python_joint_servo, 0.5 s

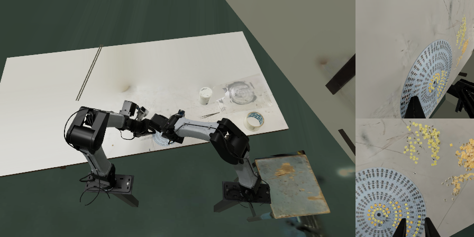R joints 61 120 85 -48 21 77, 251 25 35, 37 -8 -93, -29 -96 -4, 24. L joints -12 100 37 -8 43 -25, 270 139 14, 11 -71 -70, 5 -70 72, 0. Camera -182 4 1000, 48 1 -88, 6 -100 2
right.servo_j([1.072, 2.099, 1.481, -0.837, 0.369, 1.351])
right.gripper.move(0.024)
left.servo_j([-0.202, 1.738, 0.648, -0.137, 0.743, -0.440])
left.gripper.move(0.000)

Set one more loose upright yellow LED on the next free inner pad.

right.servo_j([1.024, 1.935, 1.339, -0.667, 0.289, 0.913])
right.gripper.move(0.025)
